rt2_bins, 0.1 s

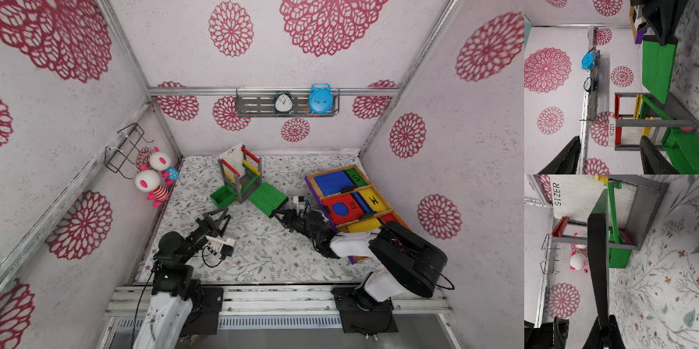R 285 7 132, 54 82 -20, 3 -26 -97, 6. L 225 186 239, 74 -67 1, 1 0 -100, 60. Camera -61 61 800, 64 0 -77, -1 -100 0

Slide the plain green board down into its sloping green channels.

0 131 130 120 124 125 129 255 128 128 128 128 128 128 90
